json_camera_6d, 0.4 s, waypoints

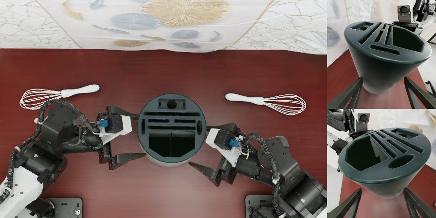R 87 86 799, -85 -26 46, 43 -86 29, 86. L -59 62 809, 94 -4 34, 16 93 -33, 86. Camera 954, 0 -16 -99
{"right": {"position": [0.087, 0.086, 0.799], "rotation": [-0.320, -0.447, -0.835, 0.426, -0.855, 0.295], "gripper": 0.086}, "left": {"position": [-0.059, 0.062, 0.809], "rotation": [0.307, -0.366, -0.879, 0.160, 0.930, -0.331], "gripper": 0.086}}

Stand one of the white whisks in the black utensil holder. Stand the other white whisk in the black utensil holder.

{"right": {"position": [0.136, 0.081, 0.796], "rotation": [-0.277, -0.566, -0.777, 0.531, -0.764, 0.367], "gripper": 0.084}, "left": {"position": [-0.110, 0.055, 0.807], "rotation": [0.283, -0.489, -0.825, 0.260, 0.867, -0.425], "gripper": 0.085}}
